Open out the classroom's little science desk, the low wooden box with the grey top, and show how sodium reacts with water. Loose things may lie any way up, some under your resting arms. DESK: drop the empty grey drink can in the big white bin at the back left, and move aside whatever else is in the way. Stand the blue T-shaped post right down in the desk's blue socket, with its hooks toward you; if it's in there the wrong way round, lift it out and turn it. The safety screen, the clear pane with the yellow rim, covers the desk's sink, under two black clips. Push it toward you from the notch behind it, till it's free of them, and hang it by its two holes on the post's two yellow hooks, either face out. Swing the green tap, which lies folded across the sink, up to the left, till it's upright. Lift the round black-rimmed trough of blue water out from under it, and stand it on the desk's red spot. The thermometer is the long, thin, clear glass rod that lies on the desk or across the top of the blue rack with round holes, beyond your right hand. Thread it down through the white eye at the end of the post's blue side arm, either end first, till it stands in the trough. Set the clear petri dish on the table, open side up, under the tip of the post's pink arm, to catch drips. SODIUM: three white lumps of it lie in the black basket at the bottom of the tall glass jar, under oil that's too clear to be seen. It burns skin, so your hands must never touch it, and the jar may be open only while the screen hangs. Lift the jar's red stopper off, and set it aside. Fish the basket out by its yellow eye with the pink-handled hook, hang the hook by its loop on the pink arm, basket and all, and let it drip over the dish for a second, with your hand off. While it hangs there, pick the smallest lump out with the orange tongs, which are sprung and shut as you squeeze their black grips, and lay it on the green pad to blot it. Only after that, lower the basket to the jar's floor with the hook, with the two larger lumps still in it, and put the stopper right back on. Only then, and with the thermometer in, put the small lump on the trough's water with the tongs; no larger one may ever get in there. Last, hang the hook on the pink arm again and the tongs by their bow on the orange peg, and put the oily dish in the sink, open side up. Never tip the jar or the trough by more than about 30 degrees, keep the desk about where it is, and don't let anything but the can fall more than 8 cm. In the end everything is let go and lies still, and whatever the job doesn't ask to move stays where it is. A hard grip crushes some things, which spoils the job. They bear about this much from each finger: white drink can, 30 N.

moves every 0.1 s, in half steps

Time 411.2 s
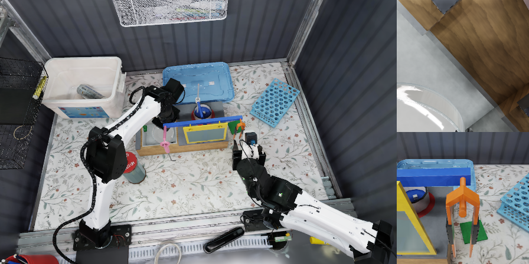C563 R530679334491531595599499510050 L460712370497598519556486582003

L492518505
L490524501498500502498
L486526499
L488524499
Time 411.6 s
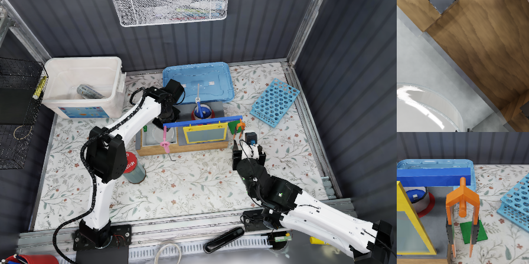C563 R530679334491531595599499510050 L460714370497598519556486582003

L486524499
L488516501
L490510503
L490508503
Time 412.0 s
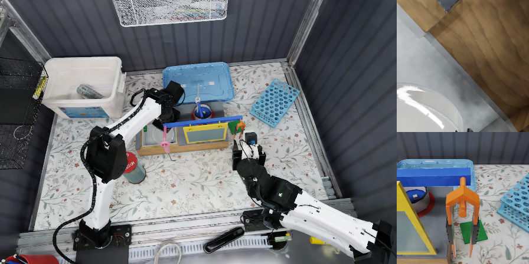C563 R530679334491531595599499510050 L460716369496598519556487582003

L490510503
L488510501
L490506501
L494504502
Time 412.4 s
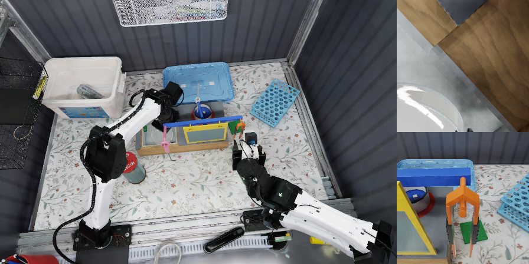C563 R530679334491531595599499510050 L458717369496598518555487582003

L498498502500502500514
L502498500500502500510
L500498500498502500507
hold
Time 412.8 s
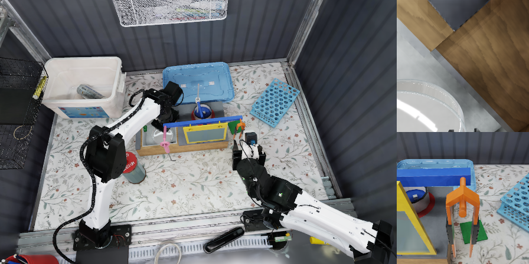C563 R530679334491531595599499510050 L458717370496598518556487582013

hold
hold
L504498502
hold
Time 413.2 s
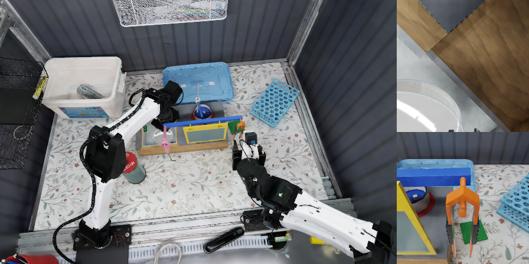C563 R530679334491531595599499510050 L458716370496598519556486582013

hold
L500506496
L500508496
L500508496
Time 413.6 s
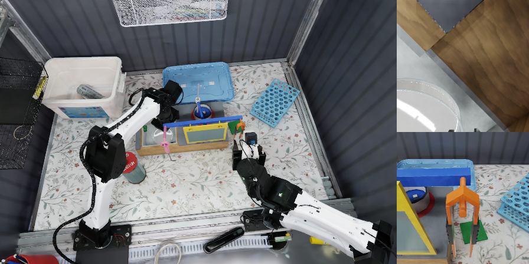C563 R530679334491531595599499510050 L459716370497598519556486582013

L500508498
L500506498
L500508498
L500506498
L500506498
L500506498
L500506498
L500506498
L500506498
L497484488496498504500
L492464477492498505500
L496440478492498505500
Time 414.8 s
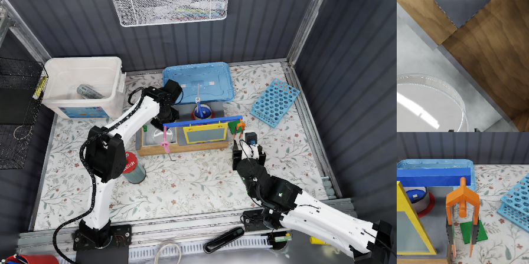C563 R530679334491531595599499510050 L458713369496599517556489582013

L500428480494500504500
L502426480
L500434478494498504500
L505440486498498502500
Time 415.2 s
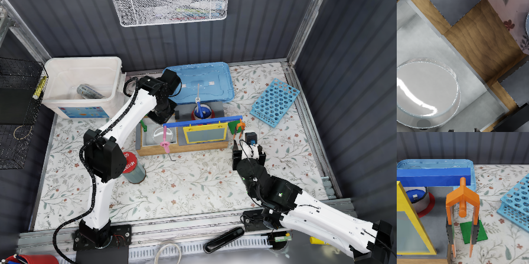C563 R530679334491531595599499510050 L458699369497598518556487582013

L512450497502498500500
L510476497
L509496493
L499508486496500504500
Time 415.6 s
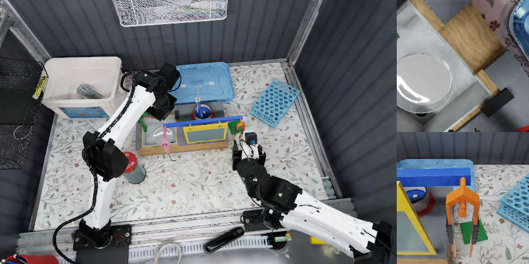C563 R530679334491531595599499510050 L459694370498598520556485582013

L495508488500500500500
L487508481
L482492476
L482464478512502495500
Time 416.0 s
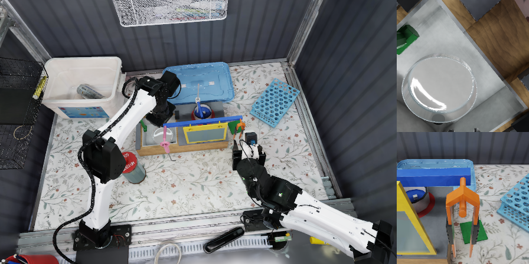C563 R530679334491531595599499510050 L456701365494599513556492583013

L480454480517502493500
L472460478515502493500
L464472473510502495500
L458478471510504497500
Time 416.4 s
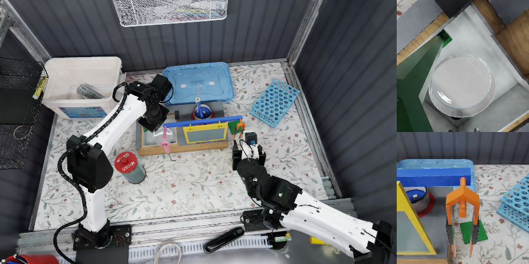C563 R530679334491531595599499510050 L450698359495599515556490582013

L456480468510506497500
L444478475510508497500
L431476484510510497500
L436478495510508497500
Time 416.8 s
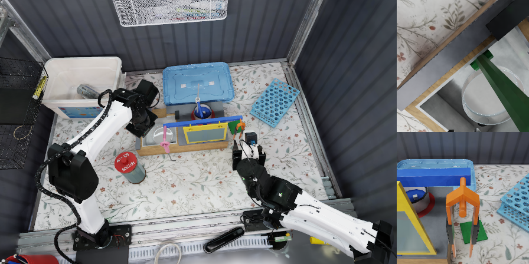C563 R530679334491531595599499510050 L440697353495599515557490582013

L436482497508508497500
L444484497508508499500
L446486496506508498500
L452484498508506499500
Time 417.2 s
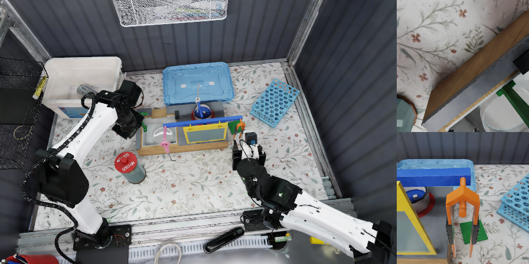C563 R530679334491531595599499510050 L430697352495599515557490581013

L470484500508506499500
L478484498508504499500
L482486499506502498500
L480486498506500498500
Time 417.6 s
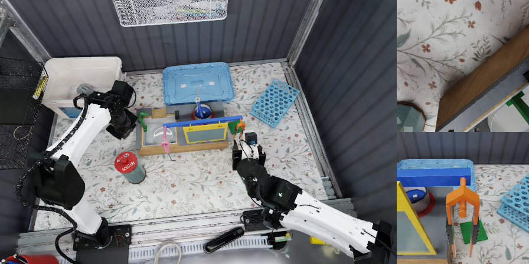C563 R530679334491531595599499510050 L425697352496599515557490581013

L480486498506500498500
L482486497506500498500
L484486497506500498500
L484486497506498498500
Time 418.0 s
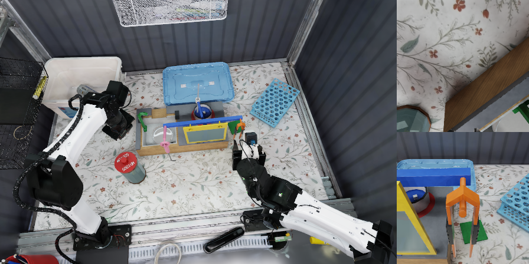C563 R530679334491531595599499510050 L421697351495599515556490582013

L488486499508500499500
L494486500508500499500
L498484502508502499500
L500484502508502499500
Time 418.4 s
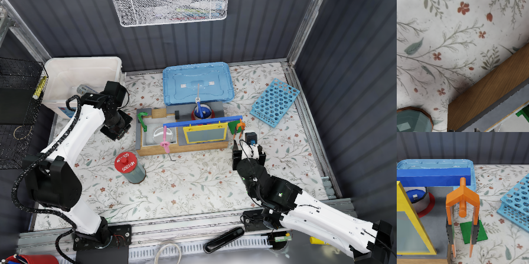C563 R530679334491531595599499510050 L420697351495599515556490583013

L500486502506502498500
L500486502508502499500
L500484502508500499500
L500486502506500498500
L502492502
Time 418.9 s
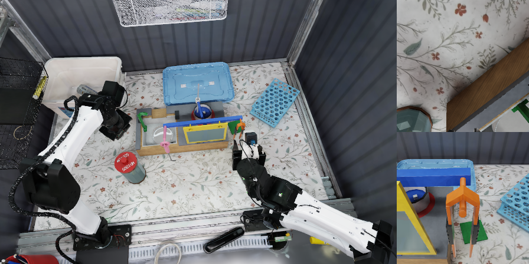C563 R530679334491531595599499510050 L420695351496598517556488582013

L502498502502500500540
L502502502500500500540
L500502500500500500528
L500502500500500500508
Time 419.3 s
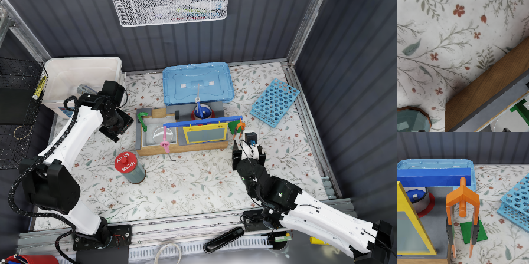C563 R530679334491531595599499510050 L420695351496598518556487582057

hold
hold
hold
hold
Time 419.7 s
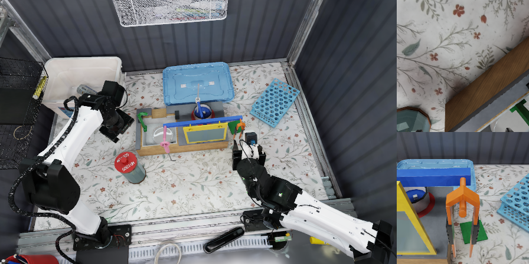C563 R530679334491531595599499510050 L420695351496598518556487582059

hold
hold
hold
hold
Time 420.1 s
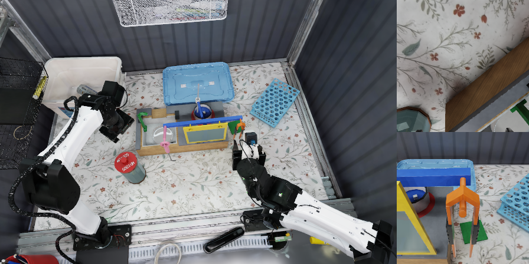C563 R530679334491531595599499510050 L420695351496598518556487582059

hold
hold
hold
hold
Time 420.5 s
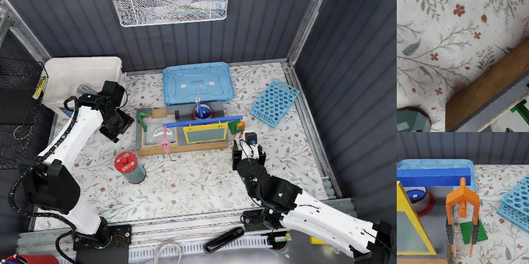C563 R530679334491531595599499510050 L420695351496598518556487582059

done
